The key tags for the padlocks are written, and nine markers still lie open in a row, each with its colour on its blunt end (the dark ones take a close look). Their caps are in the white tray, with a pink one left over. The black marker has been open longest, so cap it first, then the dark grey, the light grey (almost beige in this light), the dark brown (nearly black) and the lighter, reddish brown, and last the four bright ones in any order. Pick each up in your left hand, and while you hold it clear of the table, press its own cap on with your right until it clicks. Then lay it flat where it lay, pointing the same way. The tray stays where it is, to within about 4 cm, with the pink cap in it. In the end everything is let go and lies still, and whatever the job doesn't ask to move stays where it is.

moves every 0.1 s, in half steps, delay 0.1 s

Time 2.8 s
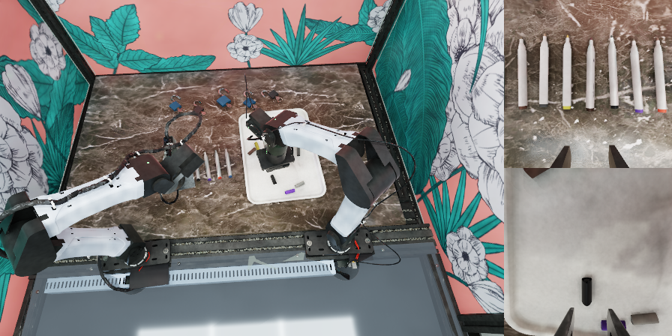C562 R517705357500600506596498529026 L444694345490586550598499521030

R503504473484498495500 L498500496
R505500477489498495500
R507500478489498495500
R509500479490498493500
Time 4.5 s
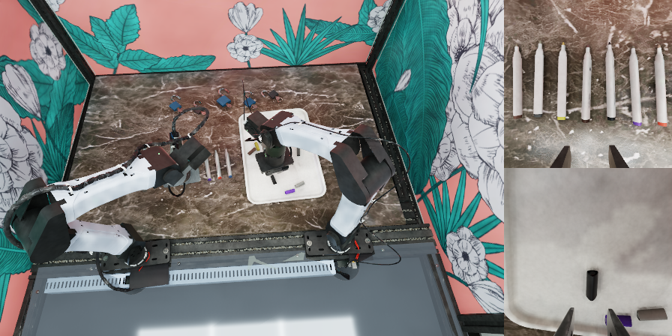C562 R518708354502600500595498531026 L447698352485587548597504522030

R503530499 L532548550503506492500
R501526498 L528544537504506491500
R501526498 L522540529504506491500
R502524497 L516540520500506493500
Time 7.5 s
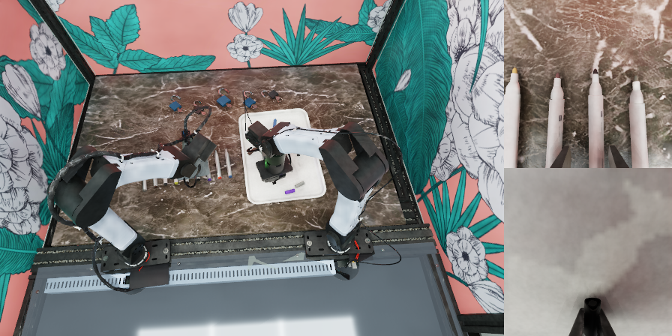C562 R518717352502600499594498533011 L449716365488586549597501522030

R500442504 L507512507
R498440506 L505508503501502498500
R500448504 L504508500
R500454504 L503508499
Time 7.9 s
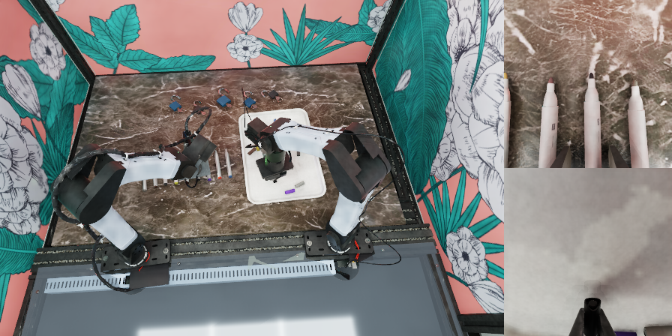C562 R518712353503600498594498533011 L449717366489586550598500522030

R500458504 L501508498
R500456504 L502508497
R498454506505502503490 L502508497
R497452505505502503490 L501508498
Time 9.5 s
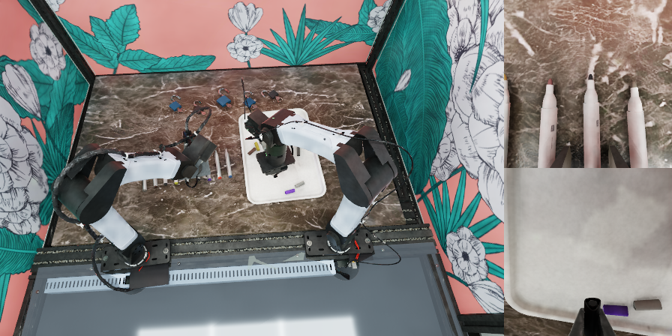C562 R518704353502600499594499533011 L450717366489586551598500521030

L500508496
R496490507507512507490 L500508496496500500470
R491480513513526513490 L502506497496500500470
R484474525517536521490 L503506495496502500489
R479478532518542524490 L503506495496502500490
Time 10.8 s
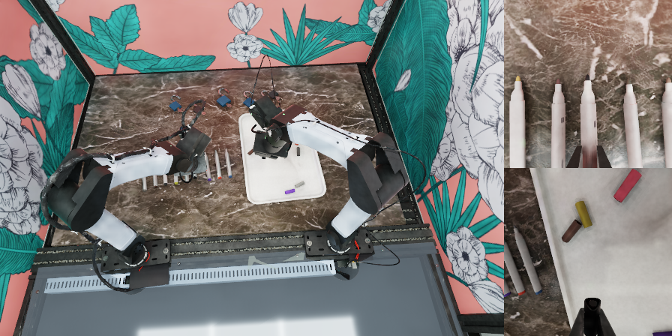C562 R508696368477594524595527484011 L448711366497589545599496516011

R448510566511542538490 L540450493486546467490
R446512565508540539490 L549446494488548464490
R444512561509540541490 L554444497492548461490
R442510560508540543490 L558442495493548460490
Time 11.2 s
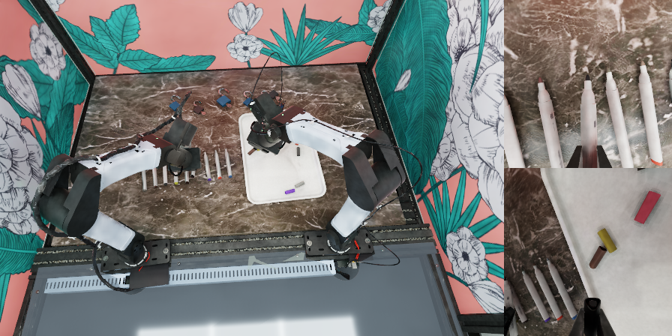C562 R502697374469590532586541469011 L451709365515592536599484501011

R442512553508538543490 L561444494496548459490
R440510549508538546490 L563444495497548457490
R442510534507536548490 L564448496497548457490
R442508520506534549490 L563454498495548456490
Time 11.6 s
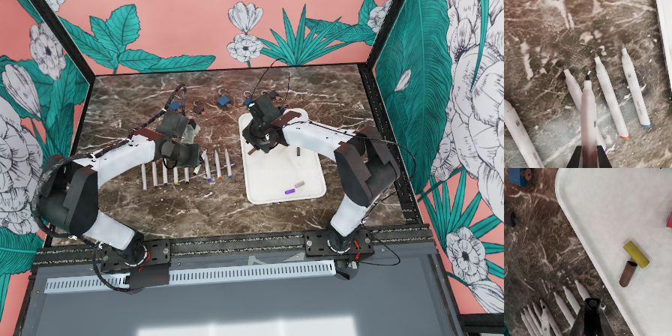C562 R496699381460582541566557452011 L458704364540589524591464481011

R452502514507524538490 L562458500495546456490
R465496518510514525490 L559458500498544456490
R474490521511508517490 L549460498502534463490
R482496517510504511490 L543460499503532466490
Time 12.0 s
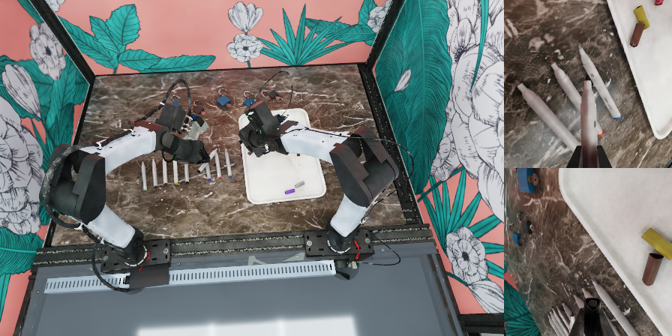C562 R491699381454576545554565446011 L463703365555582513581450469011

R488504511508502505490 L540460504505530467490
R489506510507500504490 L537462510503528466490
R493506507506500502490 L532464506504522472490
R493502507 L530464505503524469490
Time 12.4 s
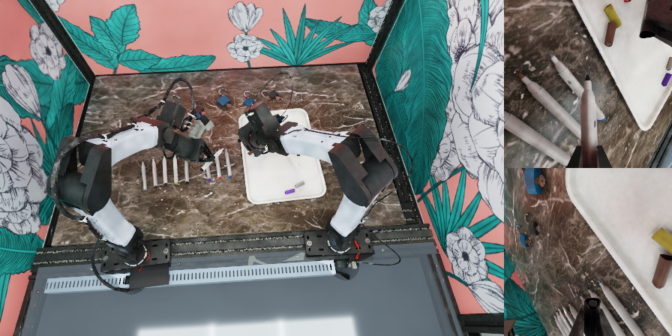C562 R490700382452574547551567447011 L467703365567575504570440461011

R496498507 L532462506503526466490
R498498503 L530462510504526464490
L526464505504520472490
L520462499504516479490
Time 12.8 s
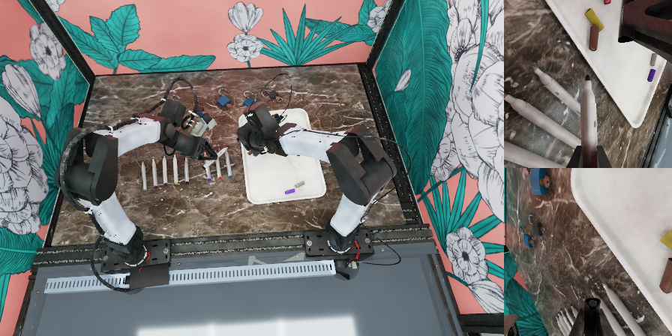C562 R489699383452572549551569448011 L470702367574567497559433455011

L518462498504510483490
L514464500504508486490
L512468500503506488490
L512470500502506489490
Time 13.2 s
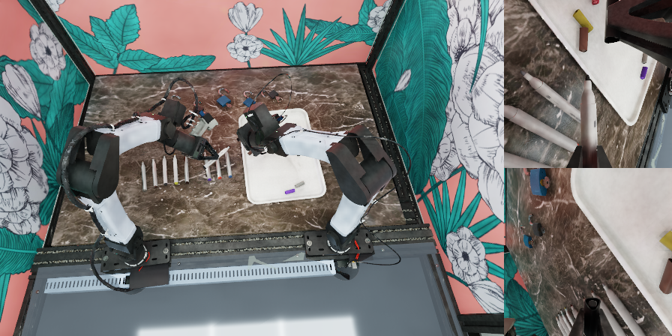C562 R489699383452573549551569448011 L471701366576565495555431453011

L511474502502504489490
L506482502502502494490
L503490499
L500494500
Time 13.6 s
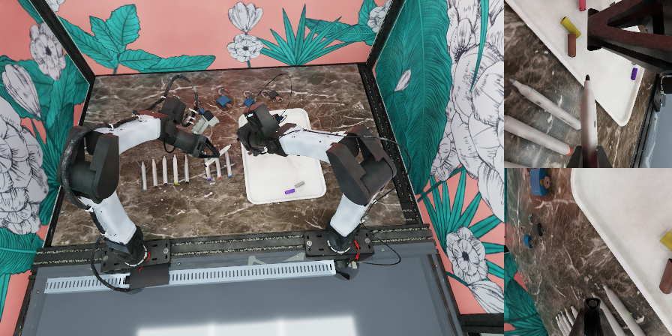C562 R489699383452573549551569448011 L472698366578562494552429452011

L499494502
L501496503
L501496503
L501496503
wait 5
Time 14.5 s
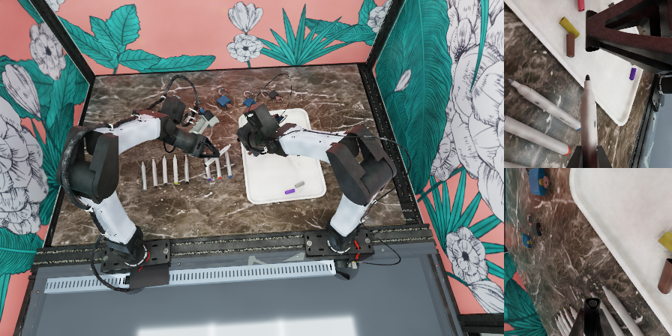C562 R489700383452573549551568448011 L472698366579562494552429452011

hold
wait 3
R494498498
R488500497
R482500495
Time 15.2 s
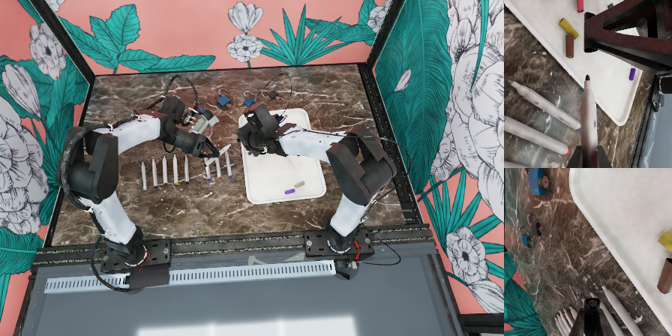C562 R489700382452573549552568448011 L472698366579561494552429452011

R481500497
R486500500
R490496505
R492492509501506503490
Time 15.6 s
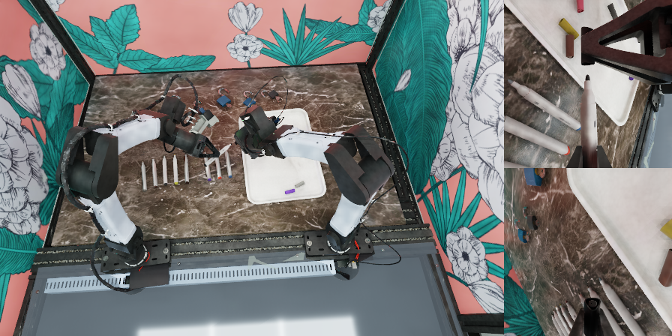C562 R487701380452574548553568449011 L472698366579561494552429452011

R492492509501504503490
R492492509
R492492509
R492490509
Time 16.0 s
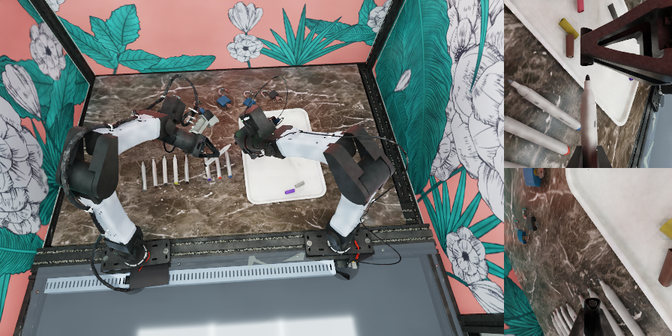C562 R487701381452574548553567448011 L472698366579561494552429452011

R493490507
R497494505
hold
hold
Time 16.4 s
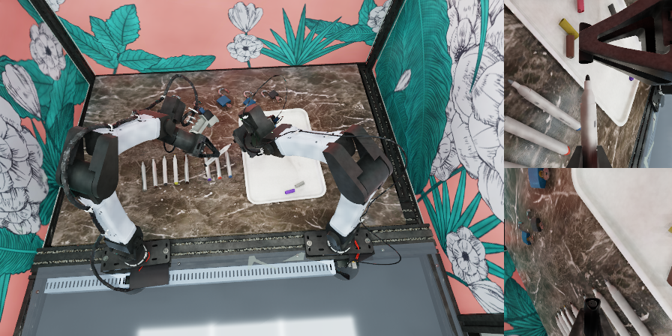C562 R486700382452573549551568448011 L472698366579562495552430452011

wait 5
R497496498
R492496495
R493496496
R496498495
R495500492
R492502487
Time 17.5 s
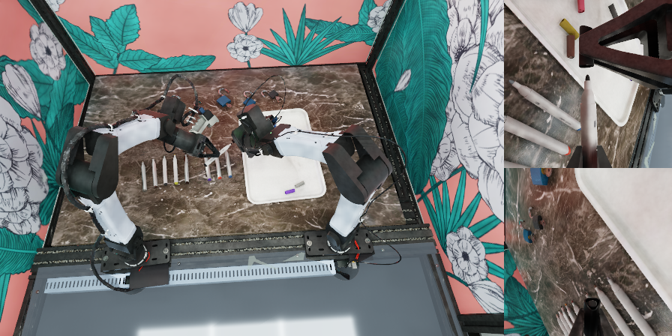C562 R485699381452573549551569449011 L472698366579562495552430452011

R488502482
R488502482
R488502485
R490502486
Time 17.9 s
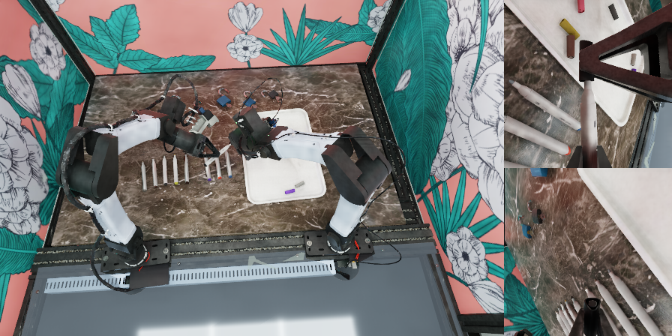C562 R483699379451573549552569449011 L472698366578562495552430452011

R484502480499500502490 L501498503501500498490
R477502473496498502490 L503494507505500496490
R466500464494492506490 L507490512508502495490
R462500456493488507490 L511486517512502493490
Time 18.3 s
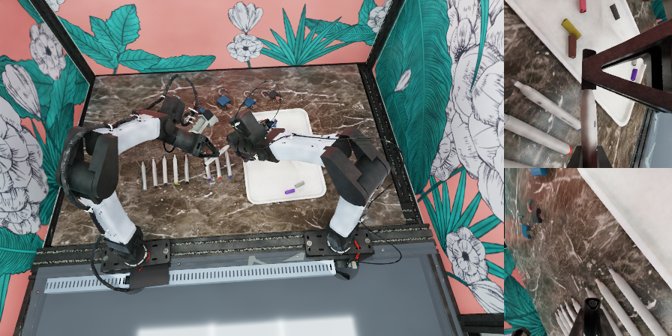C562 R481699377453573550551569448011 L472698367578562495553430452011

R462500456492486509490 L512484522514502493490
R462498456489484510490 L513480528518502490490
R464500460489482510490 L513480528517502492490
R464500460490482508490 L513480528517502492490
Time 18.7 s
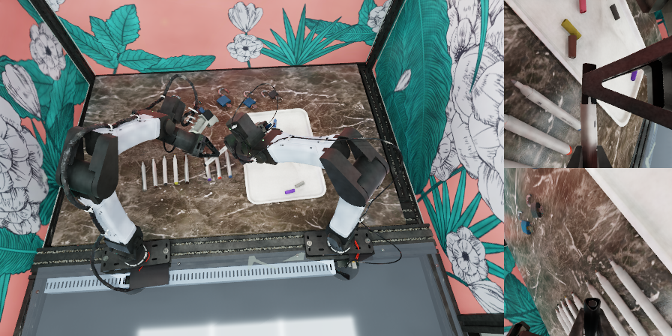C562 R480699376453573550551569448011 L472698367578562495552430452011

R464500460490482508490 L513480528517502492490
R464500460492482509490 L512480529518502490490
R473500468493486507490 L509484523514502493490
R479500474494488506490 L508488517510500495490
R484500480495490504490 L507490512508500495490
R488500485496492502490 L503492509505500496490
R492500487498494503490 L503494507
R495502492499496502490 L502496504502500497490
R499502497 L501498498499500497490
R503502499500498500490 L500500496
L500500496
L500500496
L500500496
R502502497 L502500494
R502502497 L502500494
R502502497 L502500494
R502502497 L500500493
R502504497 L500500493
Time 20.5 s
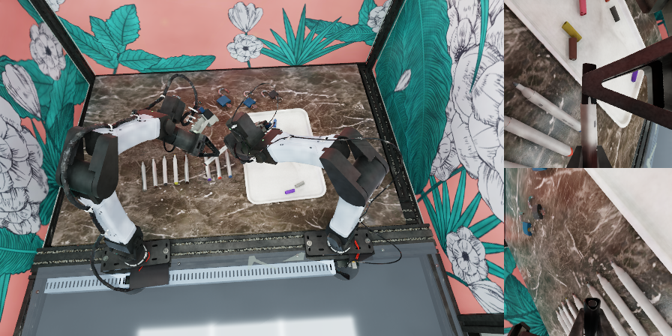C562 R480699376453572551551569449011 L472698367578562496552430451011

R500504496 L500500493
R502504497 L500500493
R502502497 L502500494
R502502497 L500500496
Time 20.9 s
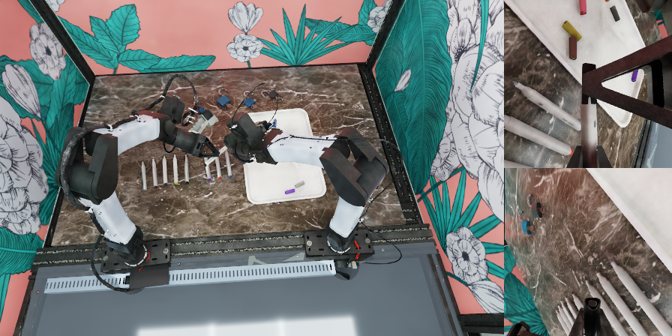C562 R480699376452573550551569449011 L472698367578562496552430451011

L502498497
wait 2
R503500499498502499516
R503500499498502499516
R503500499498502499513
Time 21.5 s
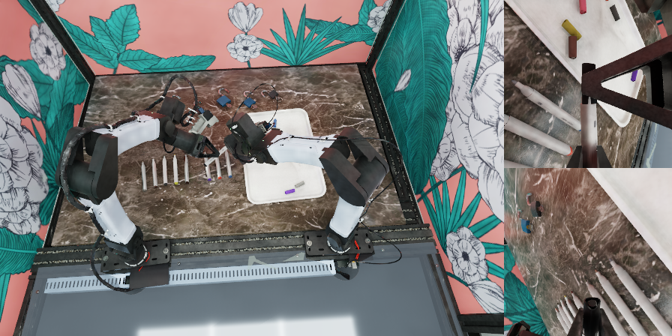C562 R479700375451573548551569449025 L472697367580560496550429450011

R507498504 L495506497497500505490
R506498506 L492512497495500508490
R506498506 L492512497495500508490
R508492503 L494510498496500507490
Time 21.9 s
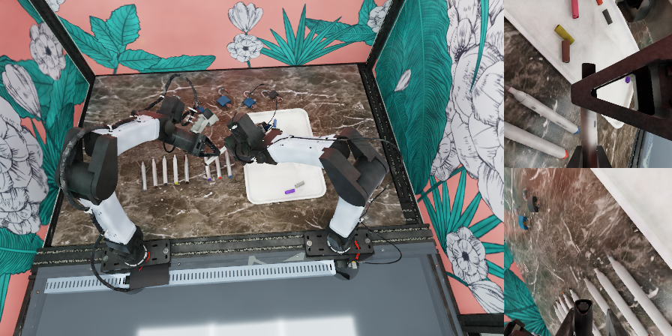C562 R479700375451573547552568448025 L472696366580559495550428451011

R511488502 L496510500498500506490
R527474496 L487512494498500506490
R540460493 L482512488500498507490
R556462498500494488500 L477512485501488517490
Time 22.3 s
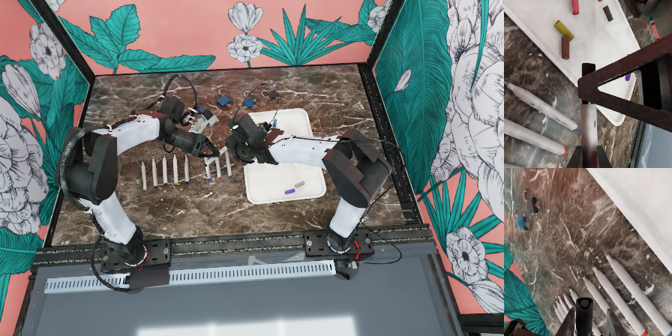C562 R482697373451573547552568448025 L472697366580560494550429451011

R563474505497486475500 L471512482501478527490
R576492511492478461500 L468510484503470535490
R580496509489470457500 L467510493506464539490
R585498505488464459500 L465518499504460541490
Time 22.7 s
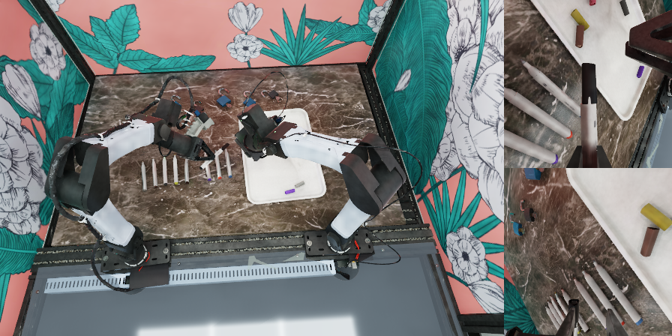C562 R493694375460581543563559449025 L468696363571570503564437456011

R591506499486462460500 L460526503504458541490
R566506493489468469500 L466526509504466531490
R565508495490468472500 L464526512505466529490
R570510498487466472500 L462524514506464530490
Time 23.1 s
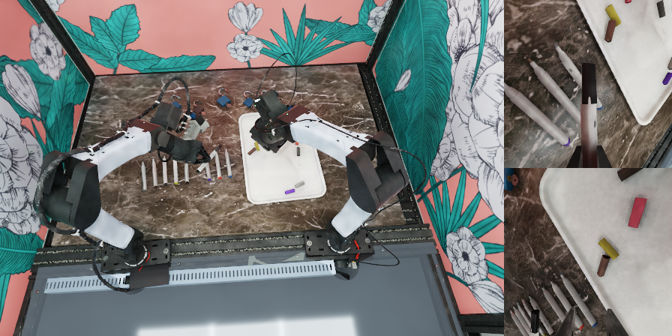C562 R506695376470589534578543455025 L463698362557581514579450466011

R560508503489470476500 L469520511509468527490
R567514507487470475500 L467520514511466526490
R570528502484466473500 L464522519513464528490
R559530500483470475500 L467522517511468524490
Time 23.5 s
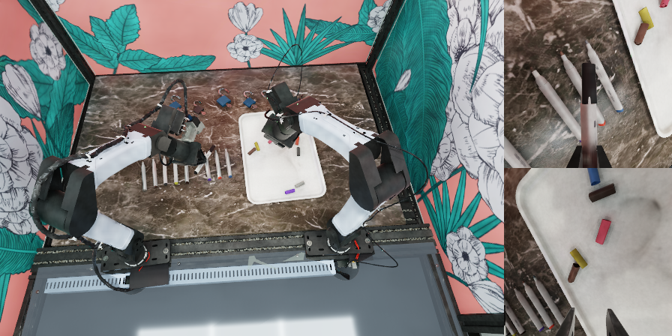C562 R516695378476593528586534462025 L459700362546586521588460474011

R564534501481468474500 L466522519514464526490
R570536502481466474500 L464522522518462528490
R557530501483472479500 L471518519515466524490
R561536501482470476500 L469520523517464525490
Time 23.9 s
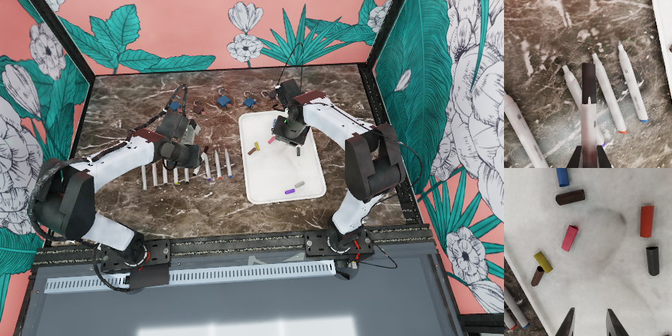C562 R528700378485598516594519472025 L455704363529591530595474486011

R563540503479466474500 L468522524520458527490
R563548503474460471500 L467530522523454531490
R562552500470458469500 L467534522524450532490
R545538496477468476500 L469536523526448534490
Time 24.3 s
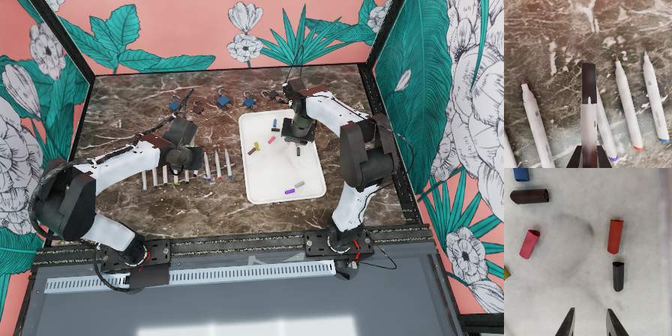C562 R536706380495600505599505486025 L454706364513591539599487499011

R527520491485480486500 L470536521528446535490
R515506491491488492500 L469534523527454525490
R512504493493494496500 L464532527527460517490
R510504495493496496500 L466528526522468510490
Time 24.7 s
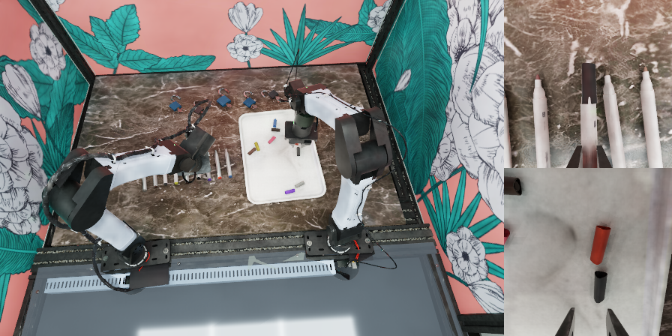C562 R539708380500600502600500494025 L452712365494588547599498516011

R509504497492498497500 L475528520517478506490
R507504497494500498500 L481524514513484506490
R505504496 L482522510511488505490
R503504495 L483516508510490507490
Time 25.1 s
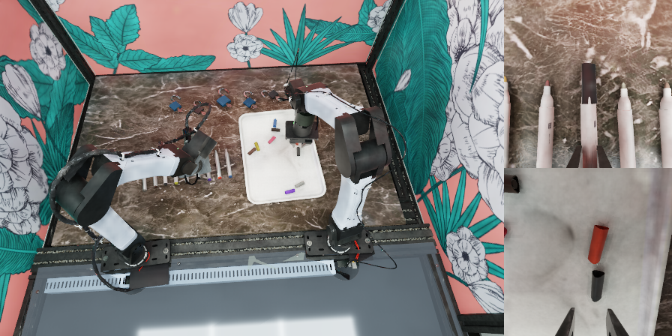C562 R539708380501600501600500496025 L451715367491586549598498521011

R500504496 L482512505508490505490
R499504497 L482510505507492507514
L483510504507492507513
L482510502507492507511
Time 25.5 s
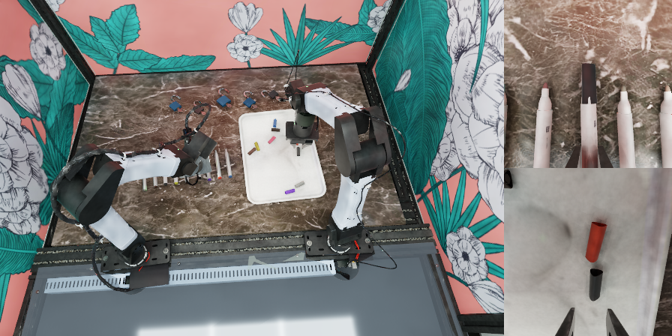C562 R540708380501600499600499495025 L451715368491586550598498522023

L482510502507492507500
L486510500506492506500
L492504502504494505500
L496498502
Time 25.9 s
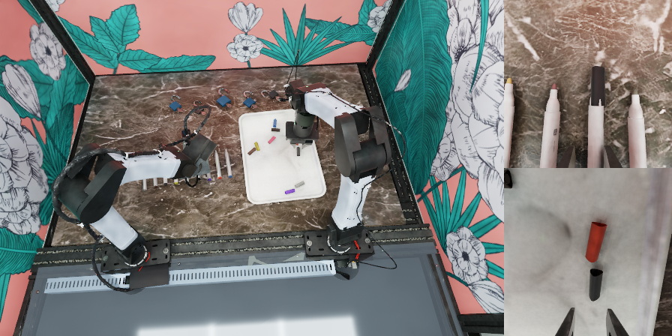C562 R540708380501600499600499495025 L449717368487584552597500525023

L500494500
L500478500
L501464498
L503450499
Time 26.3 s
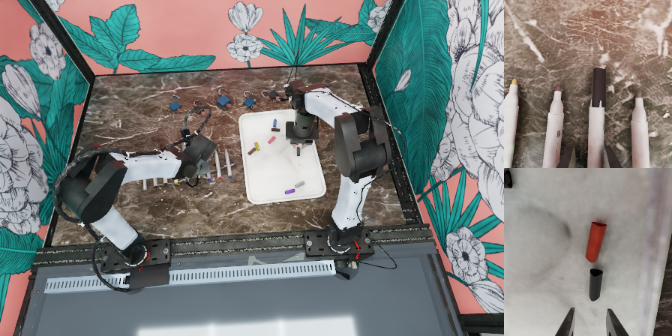C562 R540708380501600499600499495025 L448716367485584552597501526023

L505434503
L479438491499504497507
L450448475497506498507
L445466467493508500500
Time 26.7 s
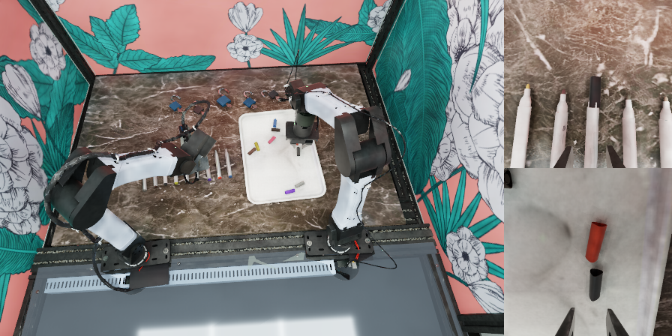C562 R540708380501600499600499495025 L448709368486583554596499526028

L435488458487510501500
L438504455486512500500
L439510454486514500500
L453504462489512498500
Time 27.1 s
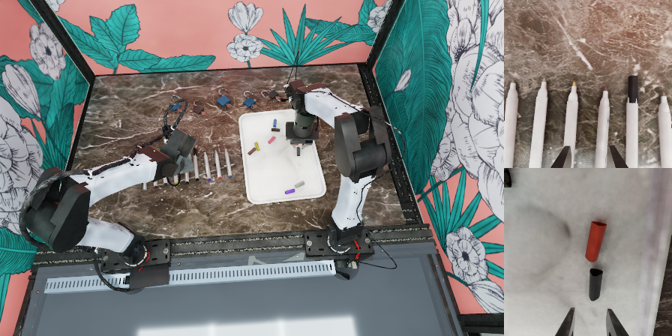C562 R540709379501600499600499495025 L434706363484584553596501527029

L469504470491514496500
L477508473491514496500
L480510475491514496500
L487508480493514496500
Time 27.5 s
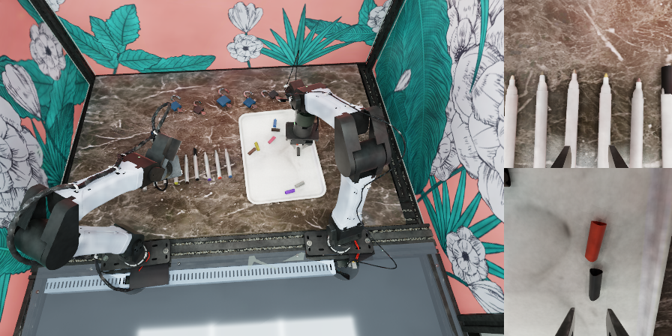C562 R540709379501600499600499495025 L428707359485585551597502525029

L494504484496512495500
L494502487496512495500
L497502491497510493500
L495502492497510493500
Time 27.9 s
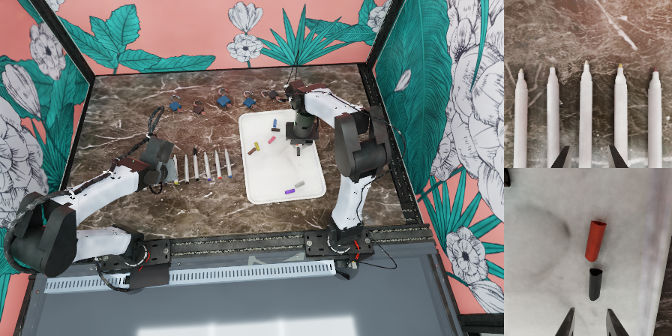C562 R540709379501600499600499495025 L425709357485586550597503524029

L498502492497510493500
L503498495499508494500
L508494498500508493500
L510494499500508493500
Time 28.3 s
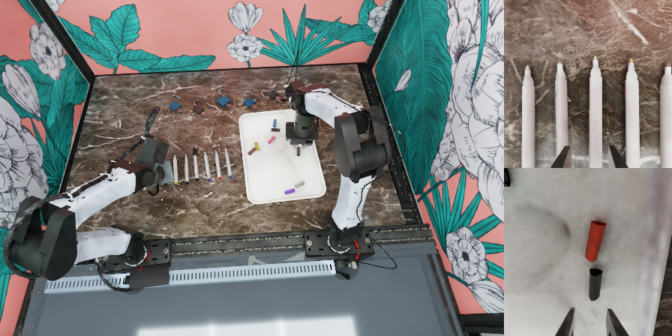C562 R540709379501600499600499495025 L423709356486586549597503523029

L510494499500508493500
L510496499500506493500
L510496499502506494500
L507496500500506496500
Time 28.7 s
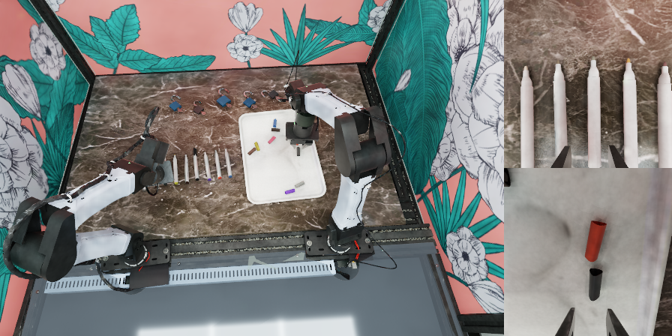C562 R540709379501600499600499495025 L424709356488586549598502521029

L506498499
hold
hold
hold
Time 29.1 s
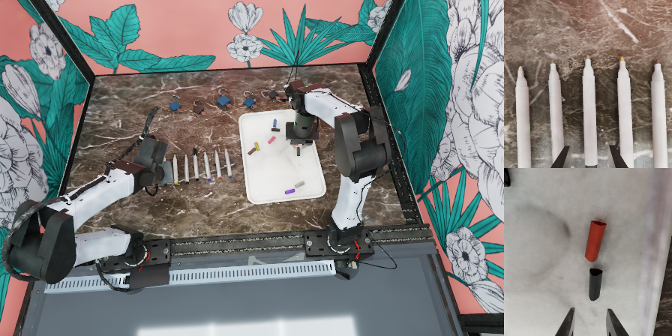C562 R540709379501600499600499495025 L424709356490587549598501519029

hold
hold
R504512505 L500506514503500499500
R506524509503502499500 L500514526
R507532507 L498524532
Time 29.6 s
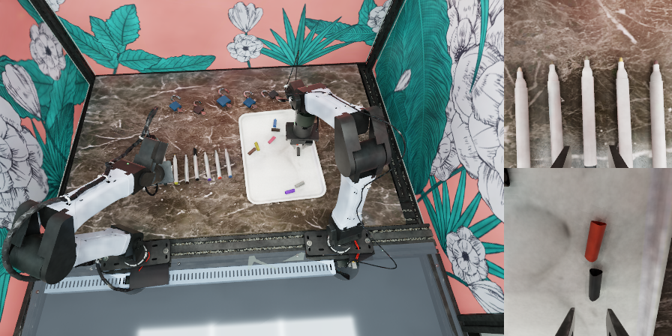C562 R540709379501600499600499495025 L424709357490586550598500519029

R506536506 L499528531
R503526507 L501518524
R500522507 L500514522
R500520507 L500516519
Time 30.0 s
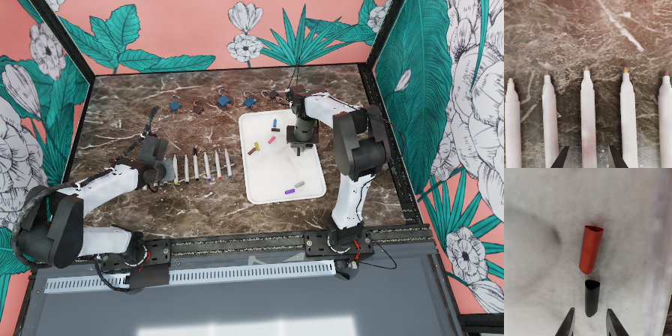C562 R541714380501600500600499494025 L424712360490586550598500519029

R501520506 L499518516
R502520501498500499500 L501520510
R503520499 L501518506
R503516499 L501516503
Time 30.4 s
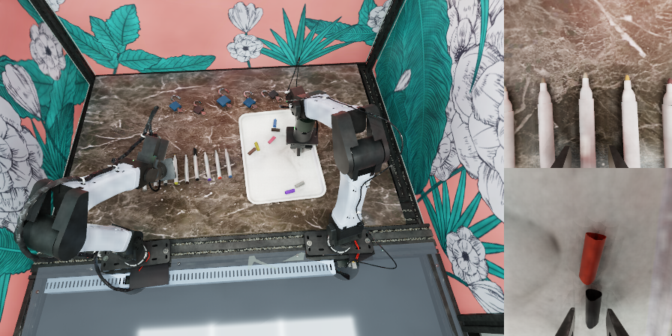C562 R540716380501600500600499494025 L424715362490586550598500519029

R503512499 L499516502
R502508501 L498518499497502501500
R502506501 L498514499
R502506501 L500510500
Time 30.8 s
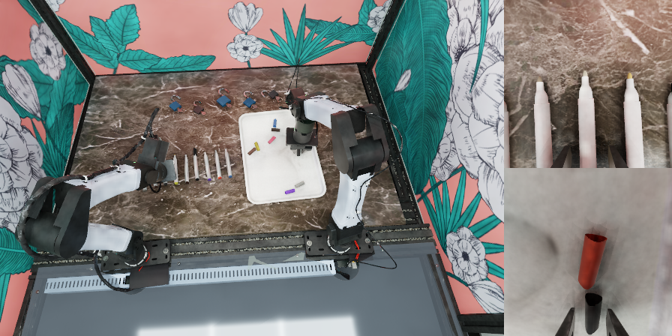C562 R541717380501600500600499494025 L423717361490586550598500518029

R502506501 L499508502
R503506499 L499506502
L499508502
L499506502
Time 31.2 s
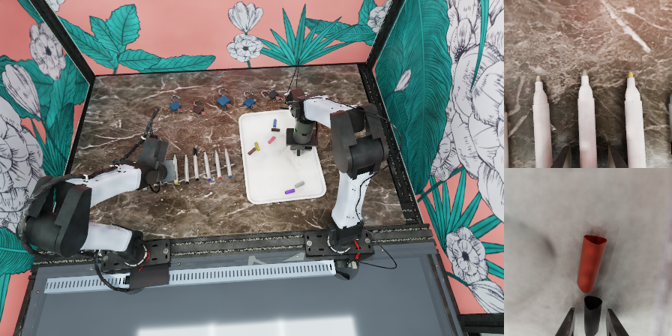C562 R541717379501600499600499494025 L423717362491586550598500518029

L500506500
hold
hold
hold
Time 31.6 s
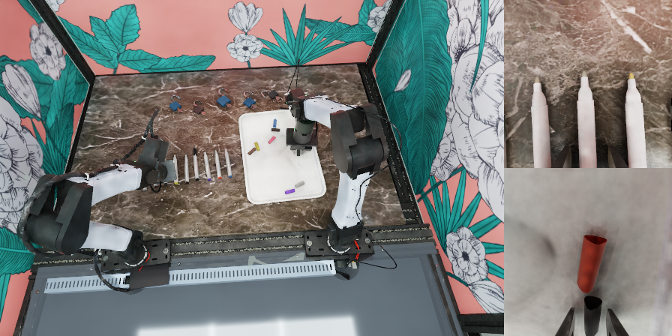C562 R541717379501600499600499494025 L423717362491586550598500518029

R502500501498500499474 L499504497500498500470
R502500501498500499474 L499504497500498500470
R502500501498500499491 L500506496498498499489
R501500503500498500490 L498504496498498499489
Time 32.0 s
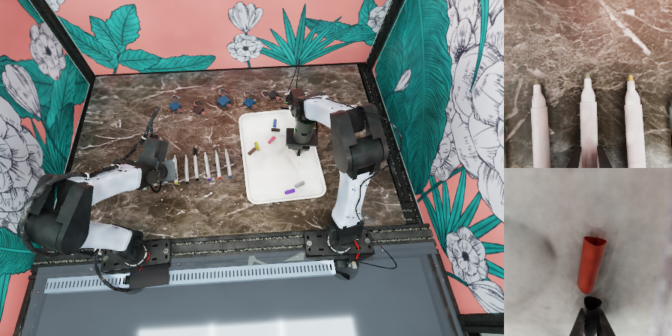C562 R541717380501600500600499494010 L424717362491586550598500518011

R501484503500498500490 L498488496497498501489
R501468503 L498472496
R499450502 L499456494
R497436501 L500438500
R498446499502452501490 L513432506497510491490
